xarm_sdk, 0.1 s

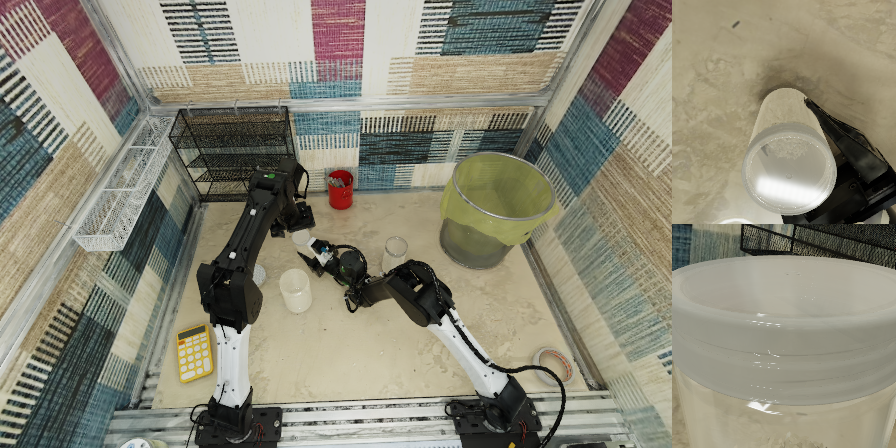R 473 154 54, 64 77 2, 75 -63 19, 54. L 444 170 187, 23 -9 -97, 17 -98 13, 72. Camera -109 59 905, 62 0 -78, -3 -100 -2
right.set_servo_cartesian([473.0, 153.8, 54.3, 85.0, -78.7, 145.4])
right.set_gripper_position(486)
left.set_servo_cartesian([443.5, 169.8, 186.8, 172.3, -11.9, 11.7])
left.set_gripper_position(653)

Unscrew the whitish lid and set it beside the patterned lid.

right.set_servo_cartesian([475.2, 152.8, 78.2, 68.6, -75.1, 161.4])
right.set_gripper_position(118)
left.set_servo_cartesian([447.4, 165.5, 191.7, 172.5, -13.0, 12.3])
left.set_gripper_position(654)
